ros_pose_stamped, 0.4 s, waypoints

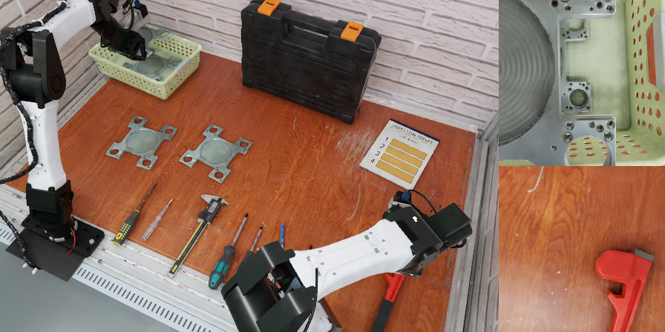R 197 -397 121, 41 8 -91, 18 -98 0, 55. L 496 393 144, 45 -8 -89, -12 -99 3, 44. Camera -236 -295 882, 55 25 -80, 42 -91 0
right_pose: {position: {x: 0.1965, y: -0.3968, z: 0.1213}, orientation: {x: -0.973, y: -0.086, z: -0.214, w: 0.020}}
right_gripper: {position: 0.0552}
left_pose: {position: {x: 0.4956, y: 0.3933, z: 0.1439}, orientation: {x: 0.970, y: -0.057, z: 0.236, w: 0.028}}
left_gripper: {position: 0.0438}

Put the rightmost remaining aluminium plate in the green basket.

right_pose: {position: {x: 0.1966, y: -0.3969, z: 0.1214}, orientation: {x: -0.973, y: -0.086, z: -0.214, w: 0.020}}
right_gripper: {position: 0.0558}
left_pose: {position: {x: 0.5270, y: 0.3935, z: 0.1101}, orientation: {x: 0.980, y: -0.048, z: 0.194, w: 0.007}}
left_gripper: {position: 0.0000}
